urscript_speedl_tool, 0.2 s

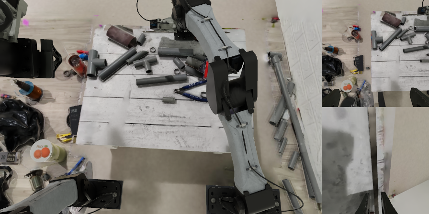R 57 709 502, 1 92 39, 4 -39 92, 17. L -272 408 232, 4 88 48, 100 -1 -7, 92. Camera 727, -3 96 29, 100 4 0

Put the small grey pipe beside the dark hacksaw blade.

speedl(in_tool([0.003, 0.091, -0.229, -0.33, 0.15, 0.09]), a=5) # right
rq_move(205) # right
speedl(in_tool([0.000, 0.000, 0.000, 0.00, 0.00, 0.00]), a=5) # left
rq_move(0) # left
